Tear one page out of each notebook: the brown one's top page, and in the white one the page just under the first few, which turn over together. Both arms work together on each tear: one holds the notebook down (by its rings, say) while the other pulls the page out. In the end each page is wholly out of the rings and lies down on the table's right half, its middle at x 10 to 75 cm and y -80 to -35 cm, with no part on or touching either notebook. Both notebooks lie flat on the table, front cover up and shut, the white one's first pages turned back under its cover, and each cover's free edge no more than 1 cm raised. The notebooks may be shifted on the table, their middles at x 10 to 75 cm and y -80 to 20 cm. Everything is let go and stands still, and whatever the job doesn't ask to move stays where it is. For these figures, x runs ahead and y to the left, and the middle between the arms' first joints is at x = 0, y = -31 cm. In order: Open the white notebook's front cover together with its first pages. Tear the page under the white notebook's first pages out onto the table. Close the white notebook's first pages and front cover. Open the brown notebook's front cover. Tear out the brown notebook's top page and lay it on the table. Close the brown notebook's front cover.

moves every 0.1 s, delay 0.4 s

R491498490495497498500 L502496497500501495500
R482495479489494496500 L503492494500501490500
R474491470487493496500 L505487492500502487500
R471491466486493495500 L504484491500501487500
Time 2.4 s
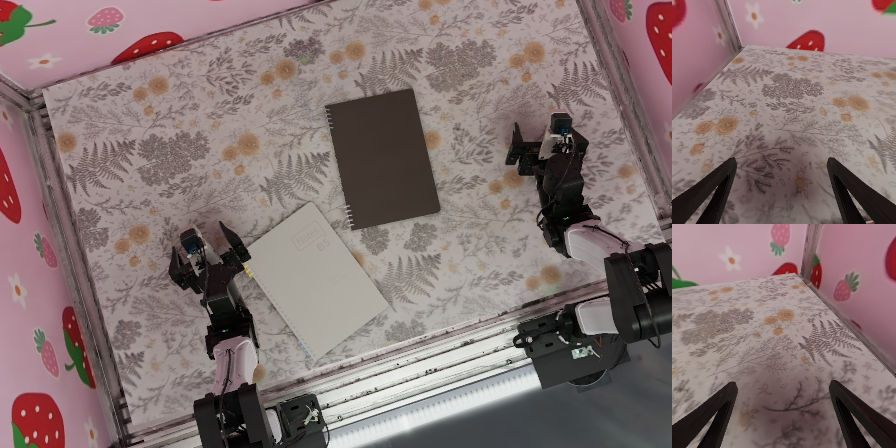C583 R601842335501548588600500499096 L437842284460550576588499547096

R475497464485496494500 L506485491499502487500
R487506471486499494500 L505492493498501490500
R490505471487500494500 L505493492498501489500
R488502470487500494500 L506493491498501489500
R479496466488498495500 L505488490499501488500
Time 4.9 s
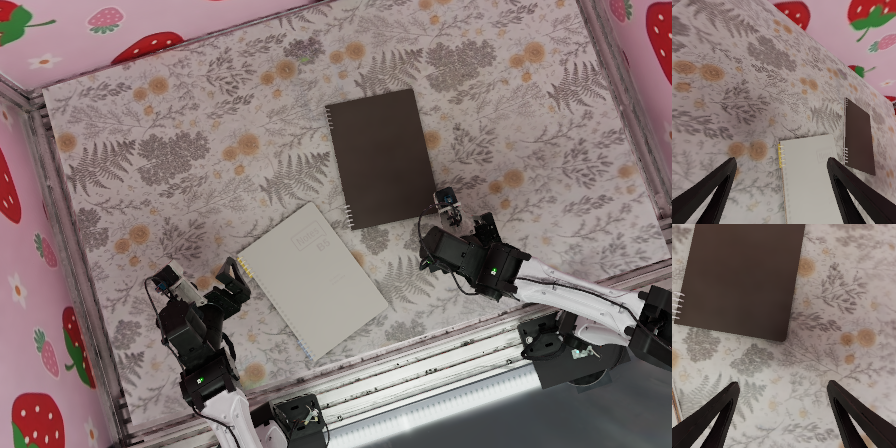C583 R553836282489590542592493539092 L446826264499566575576452543096

R487505472491497494500 L508487491501503491500
R489506472490498494500 L510488490501503491500
R487506470490498493500 L511489488501504490500
R479508464488496493500 L512487486501504490500
R486507472491497494500 L509487490502504492500
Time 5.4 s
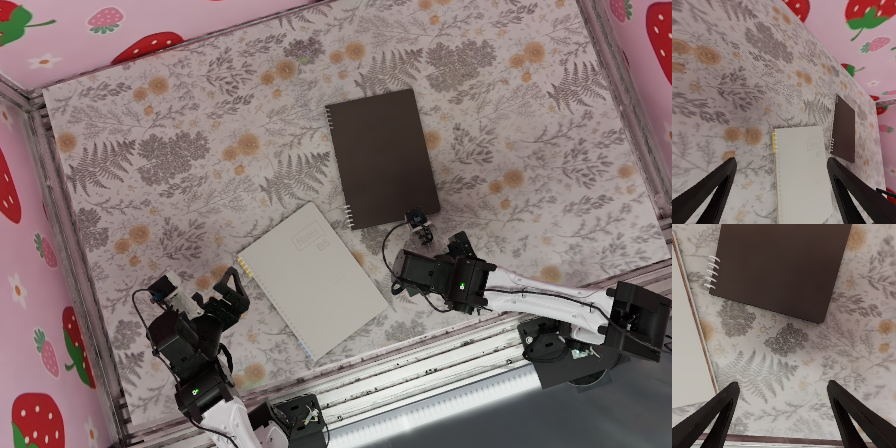C583 R543838270490595530589495545092 L448823260508566575570443543096

R489508472490497493495 L511487490502504492500
R489508470490497492495 L512488489502504491500
R481510464488495492500 L512486487501504490500
R489509471491496493500 L510487490502504492500
R490510471490496492500 L511487490502505492500
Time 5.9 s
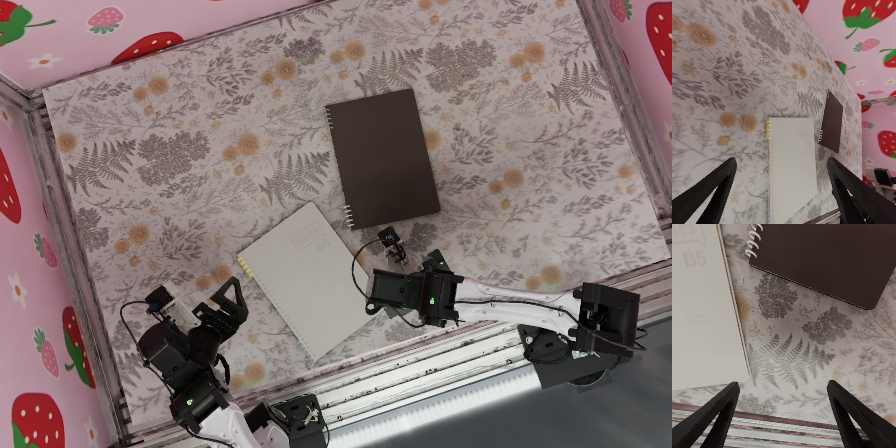C583 R535840261492598519586497550089 L451822256515565574564436543096

R489510470490496492500 L513488488502505490500
R483512466489495492500 L513487487501504489500
R491511471491496492500 L512488490501504491500
R496510475494498492500 L512488491502504494500
R498508479497500493500 L511489492502504496500
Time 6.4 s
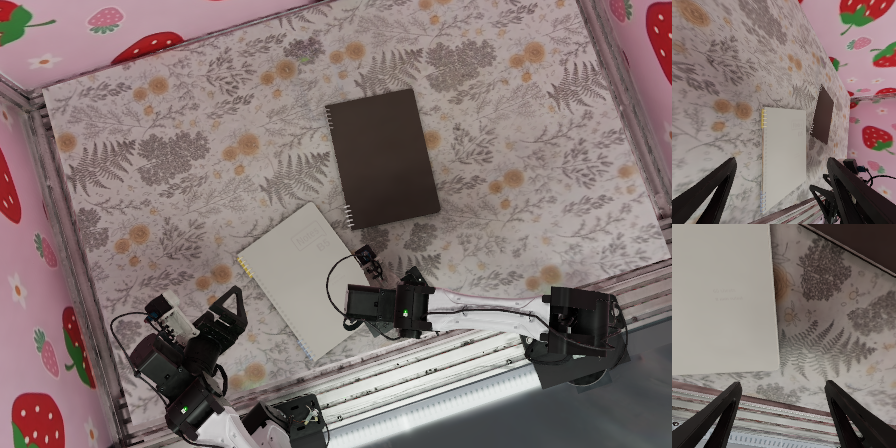C583 R525843251494600507583501556087 L453819251523563574557430542096

R496508481499501494500 L509489492502503497500
R498508482499501494500 L507488494502502499500
R500508486500501494500 L506489495503502499500
R502507490500501494500 L506490496503502499500
R503506491500501494500 L505490496502502499500
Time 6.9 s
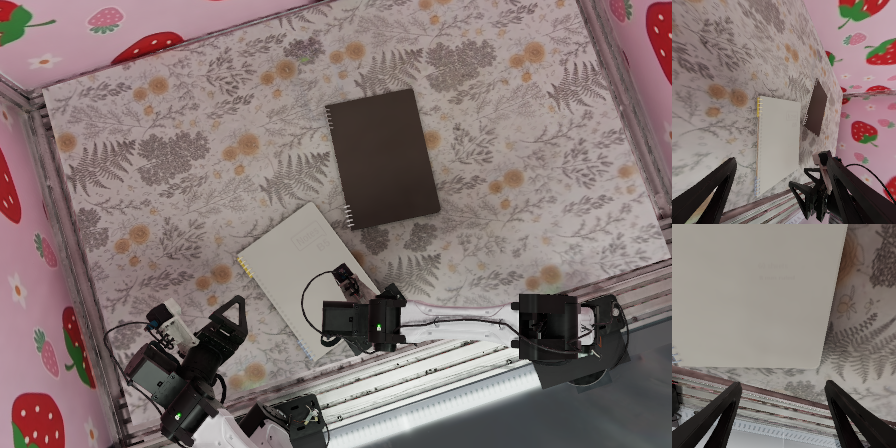C583 R518846241496600499580504559087 L455818248528562573553426542096

R503506492500501494500 L505490497502502499500
R503506491500500495500 L505489497503501499500
R503507491500500495500 L505490497503501499500
R505506492500500494500 L504491498503501499500
R505505495501500495500 L504492499502502499500
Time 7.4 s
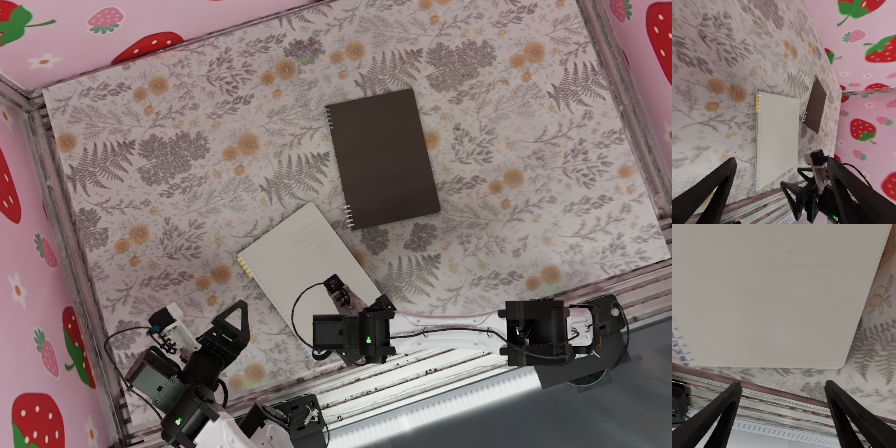C583 R514847237496600499581504559087 L456816246529562573553426542096

R507505497501500495500 L503492499
R509504498501500495500 L503492500
R509504498501500495500 L502492500
R509504498501500495500 L502494500
R508504498501500495500 L502497500
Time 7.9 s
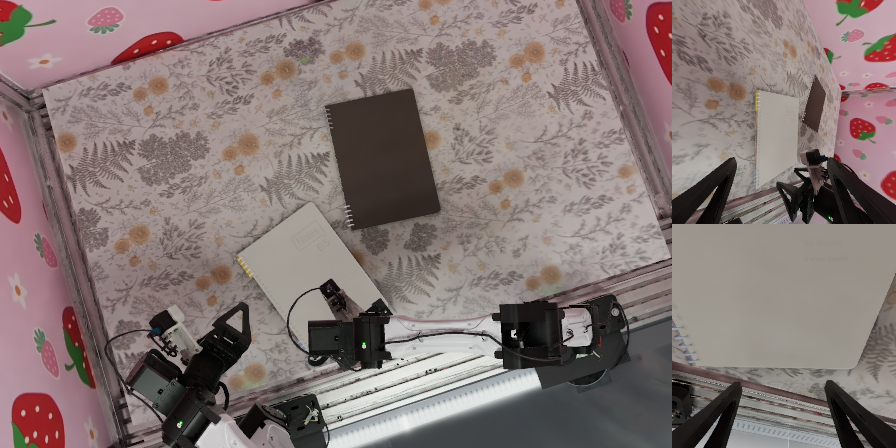C583 R513848236496600498581504559087 L457816245529562573553426542096

R506504499501500496500 L501498500
R503502501
hold
R499498502
R499499502
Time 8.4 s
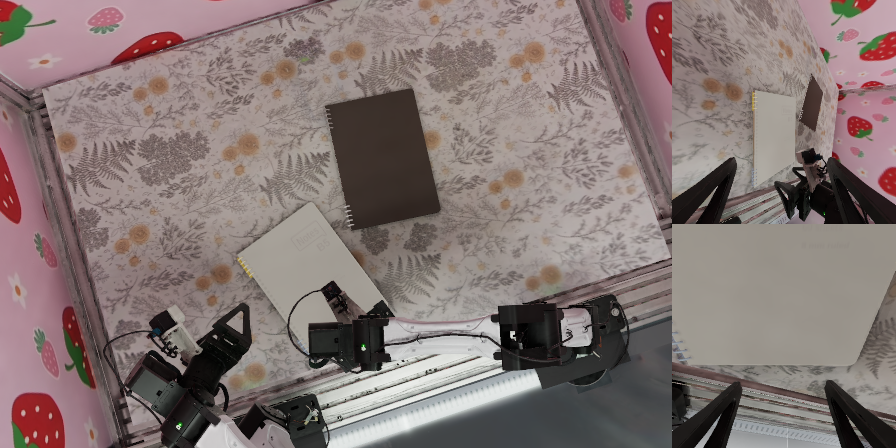C583 R515849235501600499581500559087 L457814245530561574553425539096

hold
hold
R500505503
R501510503
R501511504
R502514503
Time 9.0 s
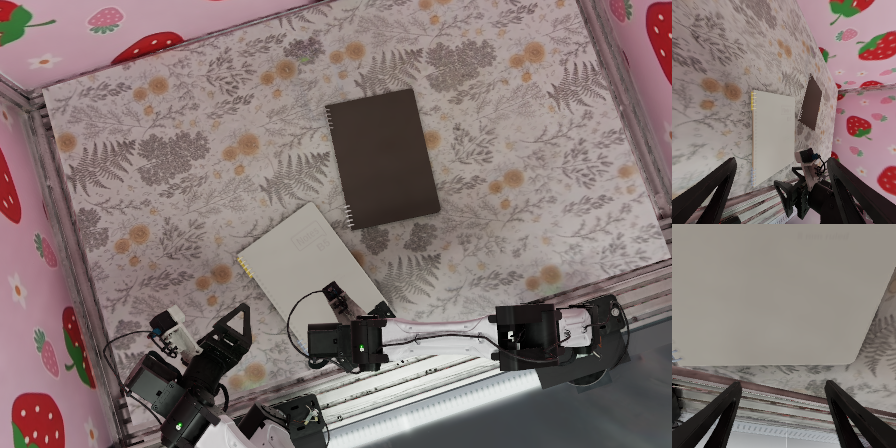C583 R515849235501600499581500559087 L457814245530560574553425539096

R502515503
R501514502
R501514502
R501514502
R502514502
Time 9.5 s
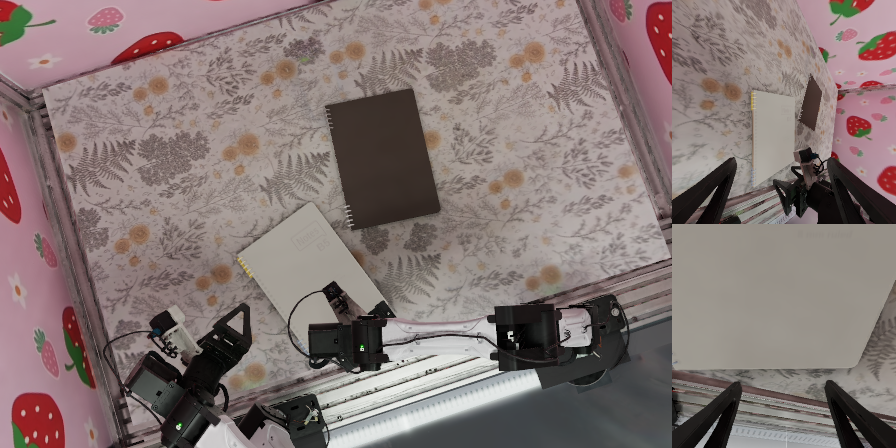C583 R515851235501600499581500559087 L457813245530560574553425539096

R502514502
R502511502
R502509503
R502507503
R502507502
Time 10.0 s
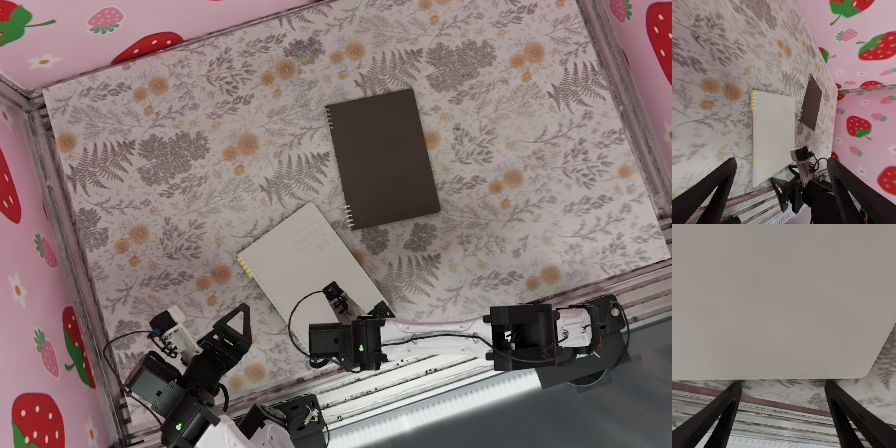C583 R515854235501600499581500559087 L457813245530560574553425539096

R503507502
R503506502
R503506502
R503506501
R503506501
R503506501
R503506501
R503506501
R503506501
R502501502
R502495503
R500496505
R497497508
R493498512
R489498514
R487498515
R486498516
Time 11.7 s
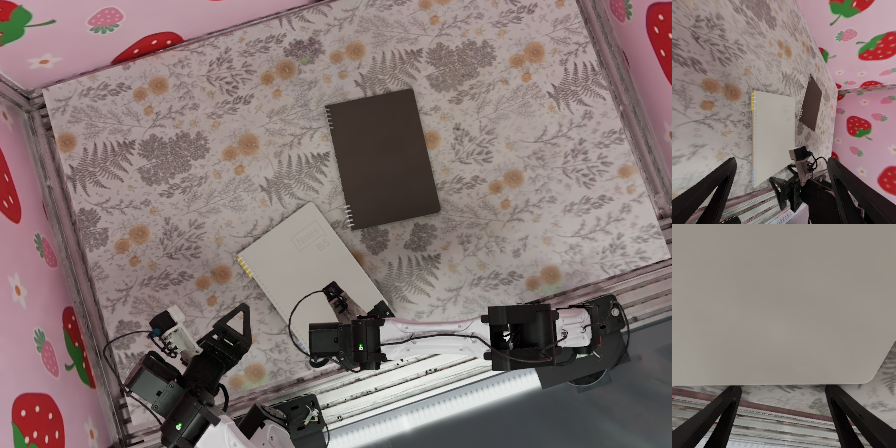C583 R515855236501600499581500559087 L457813245530560574554425539096

R486498517
R486498517
R488498515
R490498512
R494498508
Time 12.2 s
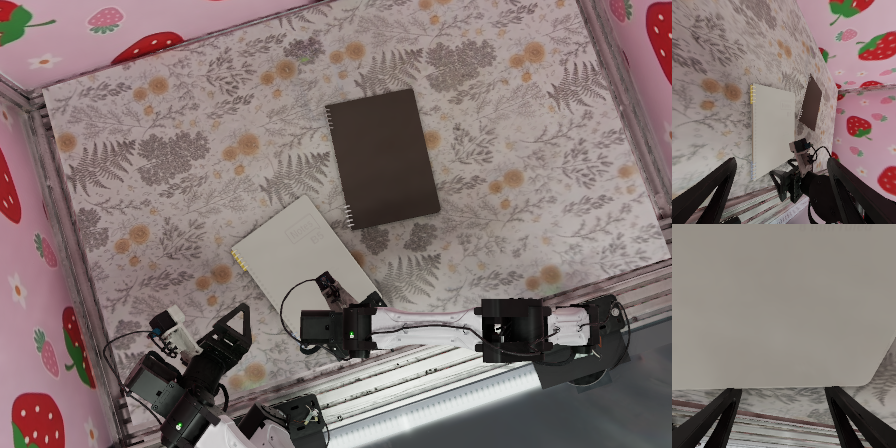C583 R510855241501600499581500558087 L457813245530560574554425539096

R497498505
R500491502
R502484501
R500479513497499504490
R497475525493499509490
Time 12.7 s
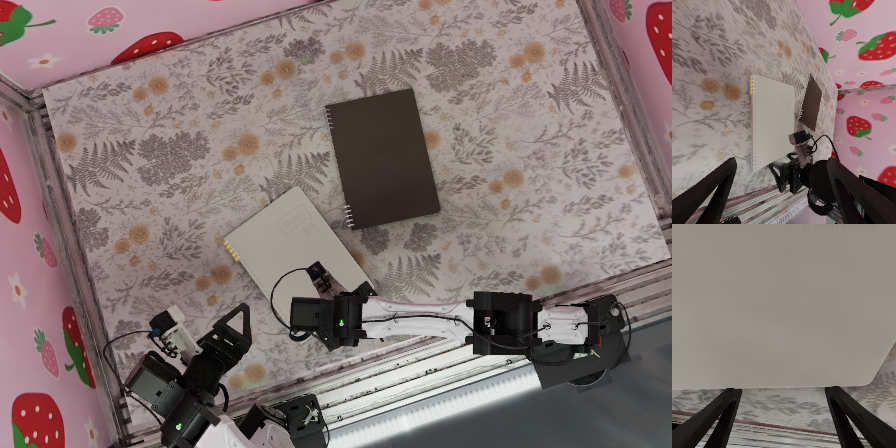C583 R508855244501600499581500558087 L457813245530560574554425539096

R493472537491499514486
R490469542490499517491
R486470534492497517495
R484475530491496517491
R485479530491495517491
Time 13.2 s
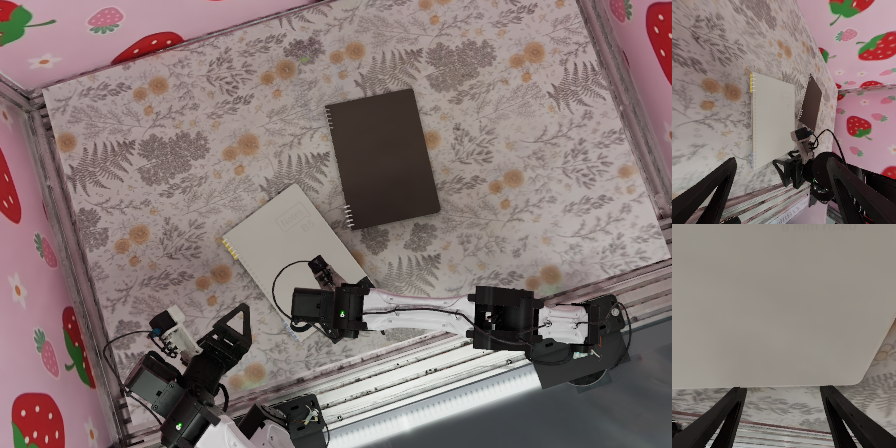C583 R510853253499600494582504557071 L457813245530560574554425539096

R486480524491495516495
R486482526491495517491
R485484525492495516491
R484485522492495516495
R484487518493495514500
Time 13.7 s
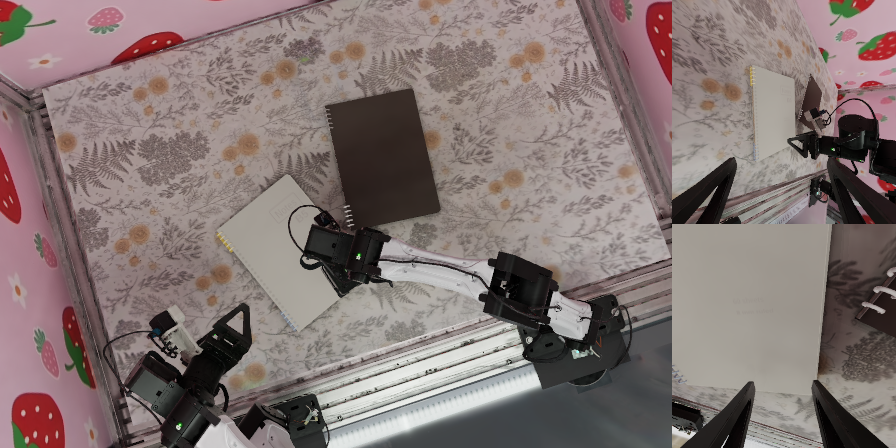C583 R508850269486598486582519554058 L457813245530560574554425539096

R485495508495495511500
R487502500496495508500
R489505495497496506500
R491506494497496505500
R493507494497497505500
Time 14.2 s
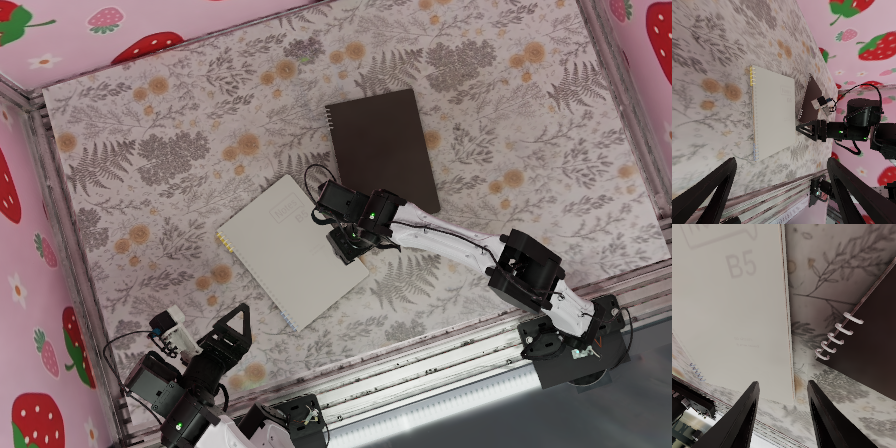C583 R507848279476595480579531553051 L457813245530560574554425539096

R493506494497497504500
R494506494497497504500
R493506494498497504500
R494505494498498504500
R494505494497498504500
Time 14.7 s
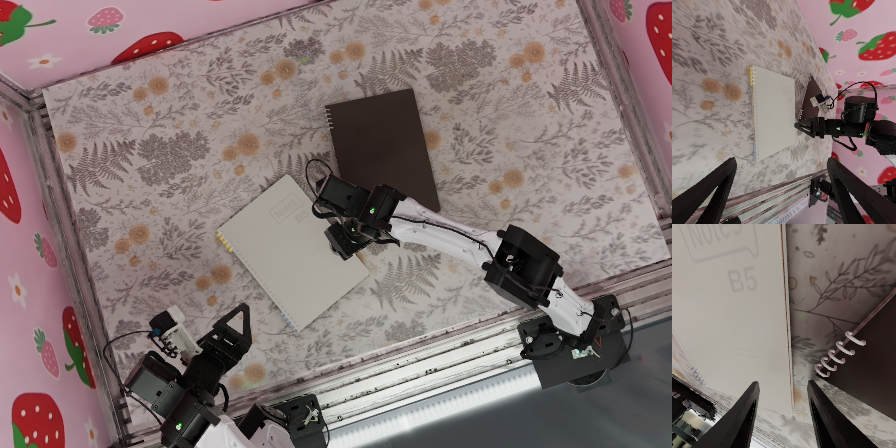C583 R506851279474594479578533554051 L457813245530560574554425539096

R494503494497498503500
R494503494497498503500
R494503494497498503500
R494503494497498503500
R494503494497498503500
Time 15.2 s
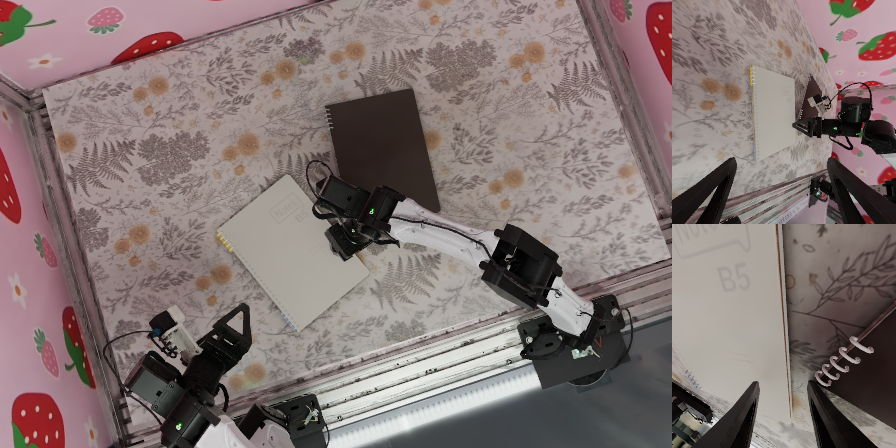C583 R506852279473594479577534554051 L457813245530560574554425539096

R496503495498498503500
R498503496
R500503496
R501504497
R502504497
R503504498
R503504498
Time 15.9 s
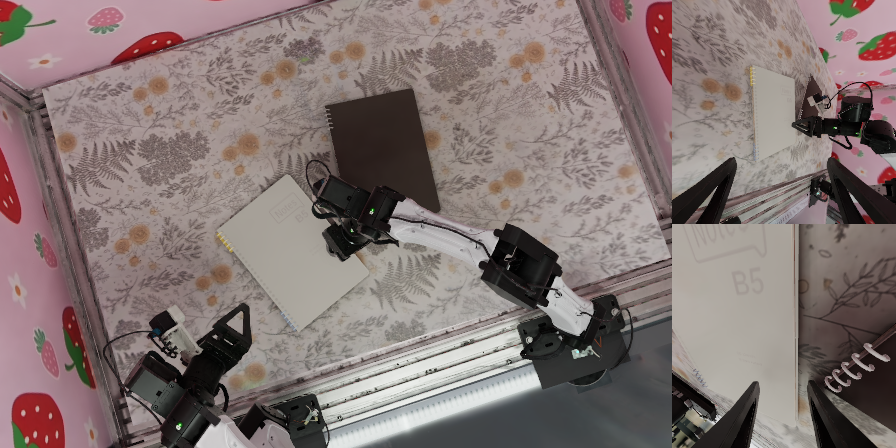C583 R504852278470593477575538554051 L457813245530560574554425539096

R503504498
R503504498
R503504498
R503504498
R501500499500496498500
R500496499500494498500
R498496498500494498500
R496497497500496498500
R494497495
R493497493
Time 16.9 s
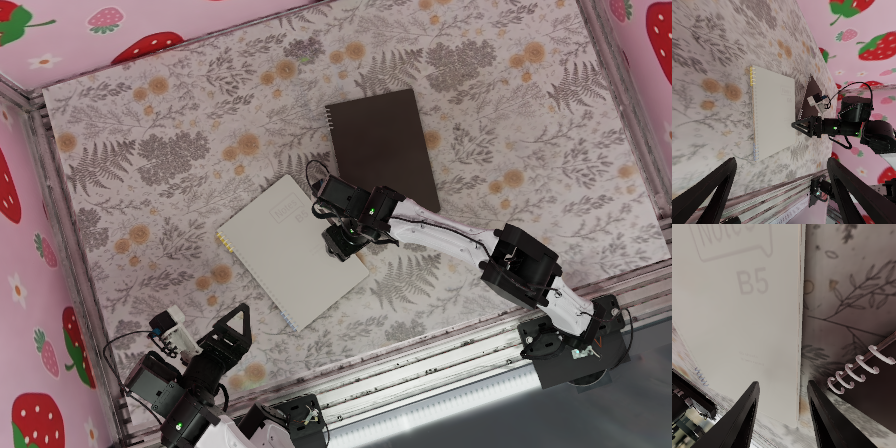C583 R504852278471593476574538556051 L457813245530560574554425539096

R493496493497500502500
R494495494495500505500
R495494496490501510500
R495492497487501515500
R496491497485501518500
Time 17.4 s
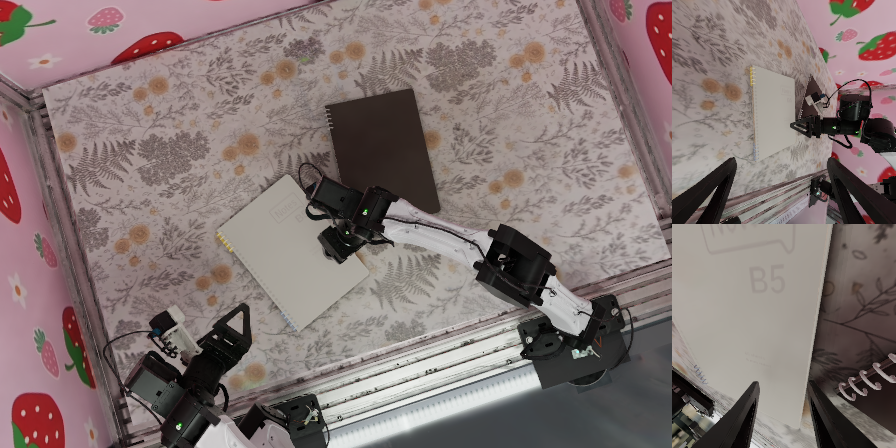C583 R502852276471592475572538559051 L457813245530560574554425539096

R495490496485500519500
R494485495484499520500
R493481494484498521500
R493475494486498519500
R492468493488499517500
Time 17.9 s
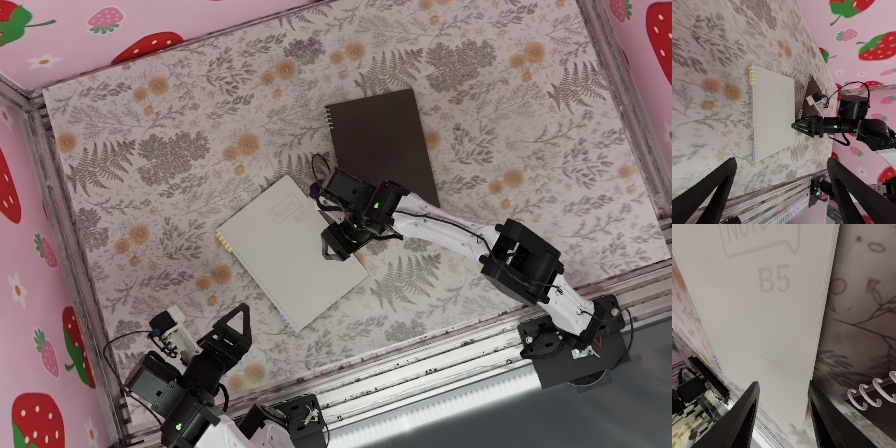C583 R502850277455580462564559549051 L457813245530560574554425539096

R490462493490499515500
R488456493490500515500
R485450494492500515500
R482446495494501515500
R484449498497501513500
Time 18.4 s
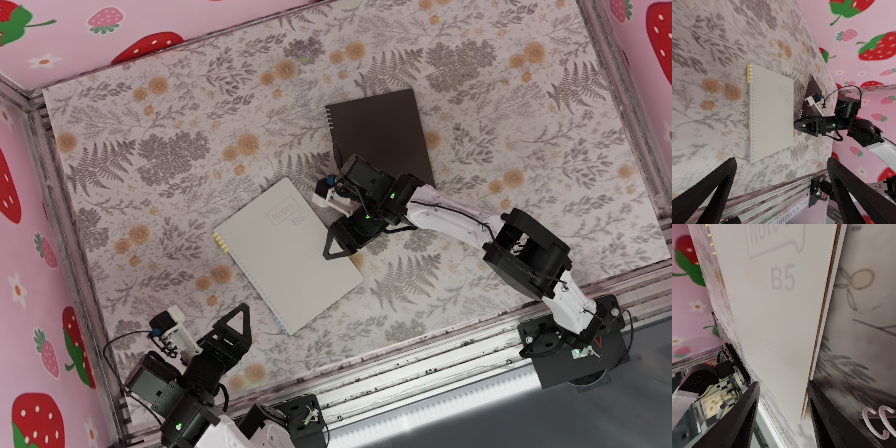C583 R501849274443564448552577537050 L457813245530560574554425539096

R487453499499500511500
R489458500500500510500
R491462501501500509500
R491463501501500509500
R491463501502500509500
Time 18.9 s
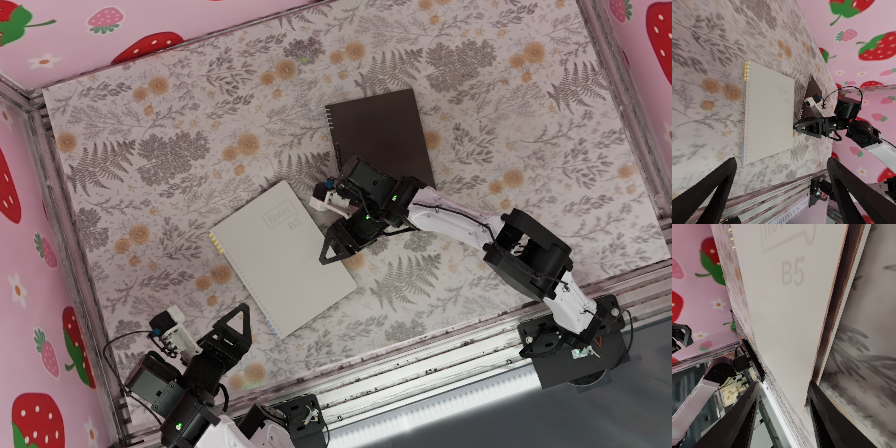C583 R499845272439556445548582531050 L457813245530560574554425539096

R492466502502500508500
R494475502502500506500
R496488502501500503500
R497498502
R499502502
